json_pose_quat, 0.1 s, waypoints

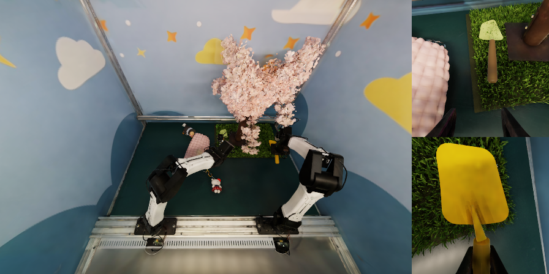R 407 -430 72, 28 -25 -93, -22 -96 19, 19. L 403 -27 107, 75 -10 -66, -15 -99 -1, 53. Camera -57 67 799, 64 -1 -77, 0 -100 1
{"right": {"position": [0.407, -0.430, 0.072], "rotation": [0.111, 0.978, -0.093, 0.151], "gripper": 0.019}, "left": {"position": [0.403, -0.027, 0.107], "rotation": [0.026, 0.908, -0.069, 0.413], "gripper": 0.053}}

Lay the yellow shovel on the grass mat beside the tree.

{"right": {"position": [0.501, -0.408, 0.083], "rotation": [0.123, 0.975, -0.128, 0.133], "gripper": 0.000}, "left": {"position": [0.403, -0.027, 0.106], "rotation": [0.024, 0.909, -0.066, 0.410], "gripper": 0.054}}
